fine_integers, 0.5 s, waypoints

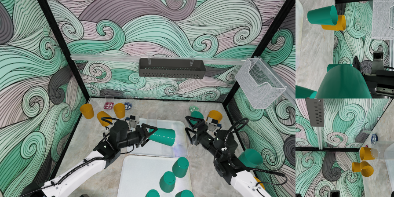R 339 -142 280, 81 58 -13, -3 -18 -98, 92. L 302 25 250, 46 -85 -25, 3 -27 96, 64. Camera -46 39 852, 69 3 -72, 5 -100 1
33885,-14171,28002,-16212,7080,-7938,9173,30162,2457,25049,18109,3595,4163,6356

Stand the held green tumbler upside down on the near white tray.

38466,-17195,24642,-22270,4782,-7235,9260,26465,1763,21662,23490,2371,5705,2312
